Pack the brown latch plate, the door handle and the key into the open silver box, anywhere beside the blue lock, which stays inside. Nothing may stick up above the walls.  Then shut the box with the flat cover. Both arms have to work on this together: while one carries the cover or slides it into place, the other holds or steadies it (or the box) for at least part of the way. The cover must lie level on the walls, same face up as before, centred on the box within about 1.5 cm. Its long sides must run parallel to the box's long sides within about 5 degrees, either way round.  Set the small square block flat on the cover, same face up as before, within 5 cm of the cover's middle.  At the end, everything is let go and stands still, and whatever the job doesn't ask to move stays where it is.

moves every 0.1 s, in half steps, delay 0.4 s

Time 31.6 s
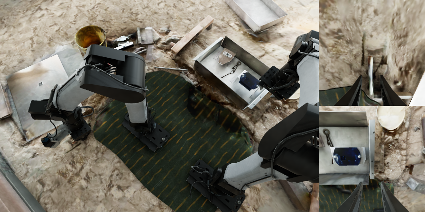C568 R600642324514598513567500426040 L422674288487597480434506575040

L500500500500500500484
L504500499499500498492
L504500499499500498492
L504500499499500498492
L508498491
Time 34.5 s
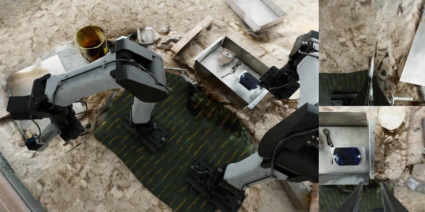C568 R600642324514598513567500426040 L426652282487597478433508574009

L540486580502510499492
L548492577501506494492
L550498573501504492492
L550496570500504493492
L548492567498502494492
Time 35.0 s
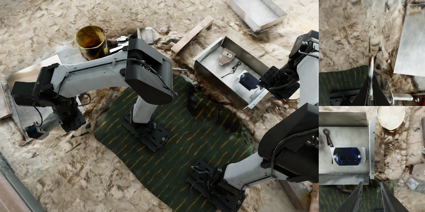C568 R600642324514598513567500426040 L427648293480596481440504580009

L545488566498502497492
L542484566497502500492
L539482565497502500492
L537482562497500500492
L539482561496500501492
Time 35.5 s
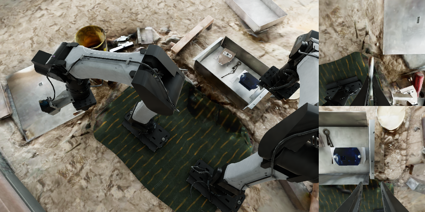C568 R600642324514598513567500426040 L435645311480597486450502587009

L540488560494502499492
L542492559493504498492
L547492555492504499492
L550492553493506500492
L553494550493508500492
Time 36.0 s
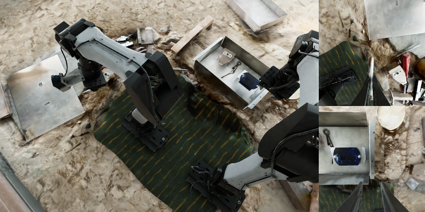C568 R600642324514598513567500426040 L441641326477597491459499591009

L558496544491508502492
L561498541491510502492
L563500537491512502492
L566502528490514503492
L570504523490514503492
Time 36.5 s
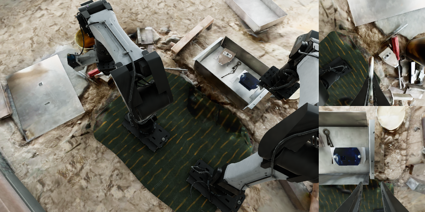C568 R600642324514598513567500426040 L453637343477597496472497596009

L573506520491516504492
L573506517491516504492
L574506515491516504492
L571506511492516506492
L574506509492516506492
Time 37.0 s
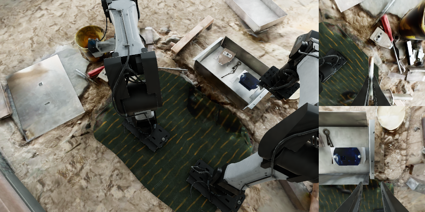C568 R600642324514598513567500426040 L467636351477597500487496599009

L575506506494518505492
L573506507495518506492
L574508505495518506492
L576508505495518506492
L575508506496518505492
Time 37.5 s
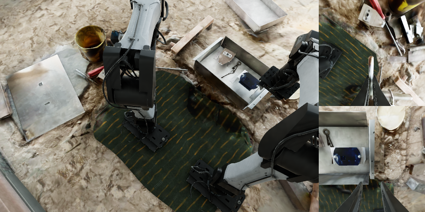C568 R600642324514598513567500426040 L485636357478597505505496600009

L574508505498518507492
L575508503499518506492
L576508505501518504492
L579508508501518504492
L580508510504518505492
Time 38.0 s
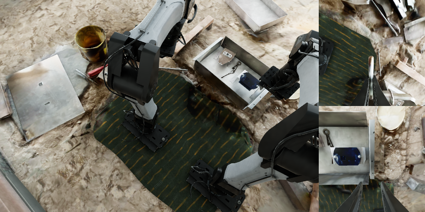C568 R600642324514598513567500426040 L505636359480597511525494597009

L582510508504520505492
L582512508504520505492
L580510510505520504492
L580510512506520505492
L580510512506522505492
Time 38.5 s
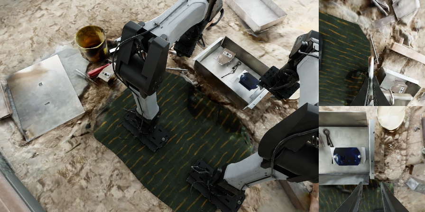C568 R600642324514598513567500426040 L523635360484597517542491591009

L582512513506522505492
L581512514506522505492
L582512513508524507492
L582512513508526507492
L581514511508526507492
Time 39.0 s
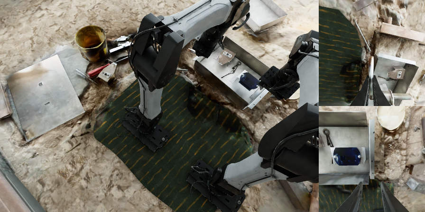C568 R600642324514598513567500426040 L540635361489597522554487583009

L568540511503524510492
L556566511501520514492
L542576509498516517492
L523588508496512518492
L512594506495508516492
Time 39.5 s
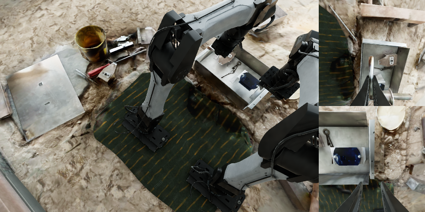C568 R600642324514598513567500426040 L560635363496596528567482572009

L501596504493504518492
L494584499493502518492
L493580498494502515492
L490570497494502515492
L490568497494502515492
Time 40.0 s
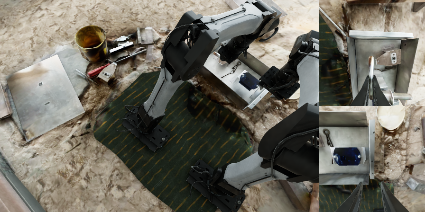C568 R600642324514598513567500426040 L565646364493597525573488568009

L490566497494502515492
L487564492494502515492
L486556491494502515492
L487552492492502513492
L485552494492502513492
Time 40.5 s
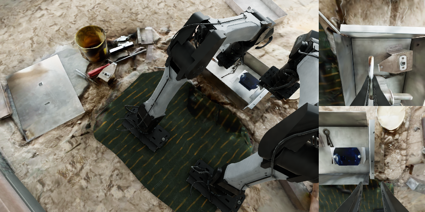C568 R600642324514598513567500426040 L566656364489597523573492568009

L484552492492502513492
L484552489492502513492
L483546488492502513492
L483542488492502513492
L483538488492500513492
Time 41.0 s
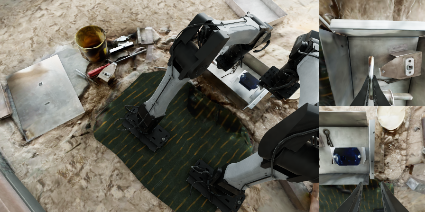C568 R600642324514598513567500426040 L566661365488597522574494567009

L483536488494500512492
L483534488494500512492
L483534488494500512492
L484530489494500512492
L488520494496500508492
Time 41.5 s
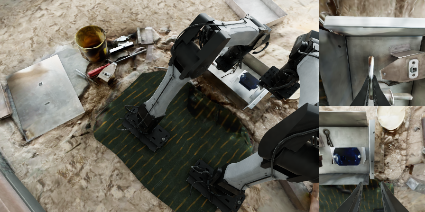C568 R600642324514598513567500426040 L566662365487597521574495567009

L492506496
L493498498
L497496500
L497494500
L497494500
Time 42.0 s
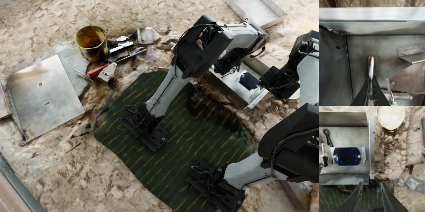C568 R600642324514598513567500426040 L565667364483597518574500567009

L497494500
L498494501
L498494501
L498494501
L501494502
L501496502
L501496502502500499520
L501496502502500499520
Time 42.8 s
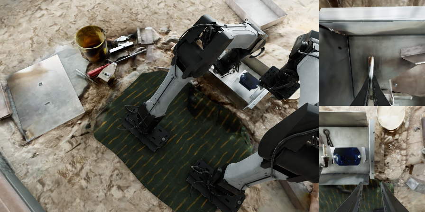C568 R600642324514598513567500426040 L564667363482597518574501567009

L501496502502500499516
L503496500
L503496500
L503496500
L503452500505500494500
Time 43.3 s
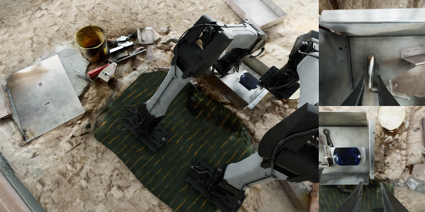C568 R600642324514598513567500426040 L564667363481597518574501567028

L503408500510500487500
L504370502515500484500
L505352504517500480500
L482370499517496482500
L455396494512490486500
L427444493507484490505
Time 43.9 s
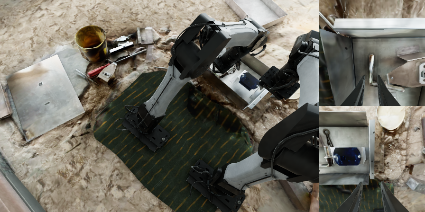C568 R600642324514598513567500426040 L564660364485597521574497567028

L412484494504480492505
L407512500501476494500
L419516509503476490500
L428512511506476485500
L430510510507478482500
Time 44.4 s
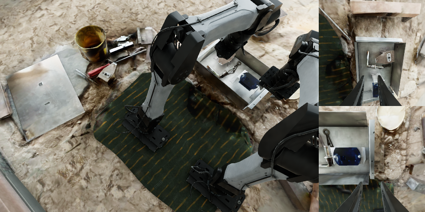C568 R600642324514598513567500426040 L555635362497595531569479569032

L432508509507478482506
L434508509506478481506
L437510510506480481500
L436512508506480481500
L435510507504482482500
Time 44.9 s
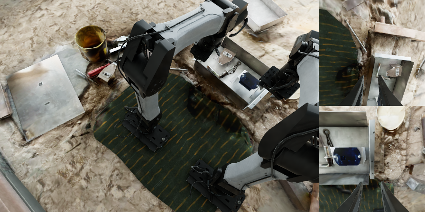C568 R600642324514598513567500426040 L534637362495594533556476579034

L436510508504486482500
L436510508504486482507
L436512508504488482507
L439510509505490484500
L438510507506490485500
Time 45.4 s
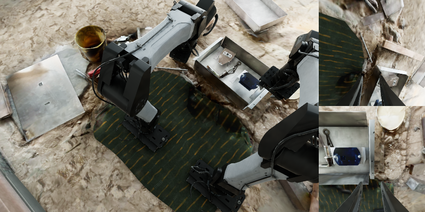C568 R600642324514598513567500426040 L518637361496593535540469586037

L436510505508490484500
L436510505509490486500
L435510504510488487505
L437508503512488489505
L437508503513488490500
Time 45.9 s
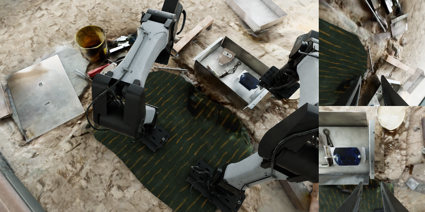C568 R600642324514598513567500426040 L498638360497593538521464591043

L436508498516488491500
L435508497518486494500
L434508495519486496500
L434504495522486499500
L431504492523484500500
